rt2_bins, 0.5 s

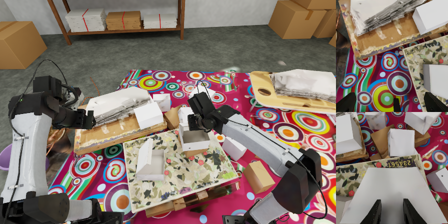R 359 -100 440, 63 10 -77, 17 -99 1, 31. L 274 355 527, 49 -1 -87, 1 -100 1, 92. Camera -128 1 1026, 68 3 -73, 3 -100 -2

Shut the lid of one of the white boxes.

0 112 125 94 128 128 128 172 128 128 128 128 128 128 0
